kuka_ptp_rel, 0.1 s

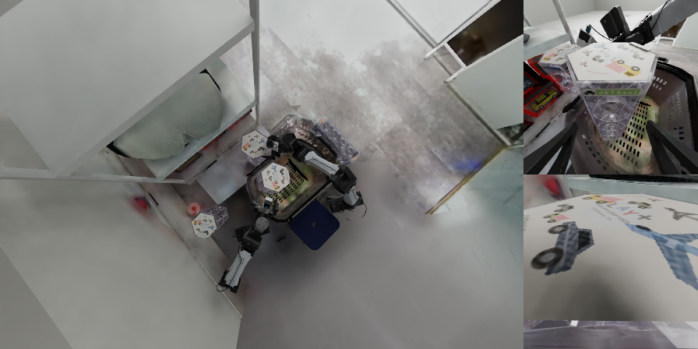R joints 33 128 92 5 -33 -17, 458 94 313, 31 85 -42, 93 -36 -2, 94. L joints -45 27 33 -33 -9 -1, 189 159 409, 74 -51 -44, -59 -80 -6, 94. Camera 257 165 1449, 5 -1 -100, -29 -96 0

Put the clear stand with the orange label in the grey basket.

R: PTP_REL {A1 -0.02, A2 0.04, A3 0.12, A4 -0.04, A5 -0.02, A6 -0.01}
R: GRIP(94.6)
L: GRIP(94.1)
